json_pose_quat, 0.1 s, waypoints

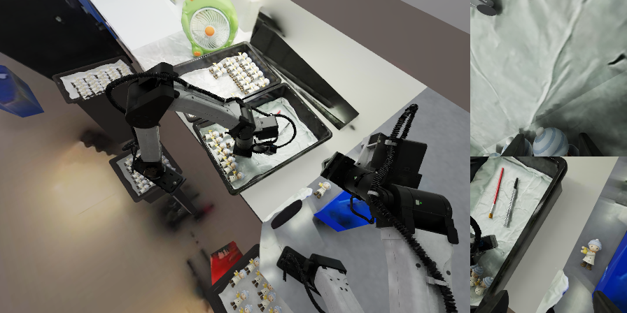R 237 -207 226, 51 30 -81, 10 -95 -29, 70. L 253 81 31, 21 8 -98, -92 -33 -22, 44. Camera -84 -90 721, 38 24 -90, 54 -84 0
{"right": {"position": [0.237, -0.207, 0.226], "rotation": [0.155, -0.951, -0.011, -0.268], "gripper": 0.070}, "left": {"position": [0.253, 0.081, 0.031], "rotation": [0.092, -0.813, 0.571, -0.063], "gripper": 0.044}}

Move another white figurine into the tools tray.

{"right": {"position": [0.236, -0.207, 0.226], "rotation": [0.152, -0.951, -0.011, -0.271]}, "left": {"position": [0.252, 0.081, 0.031], "rotation": [0.090, -0.815, 0.569, -0.061], "gripper": 0.015}}
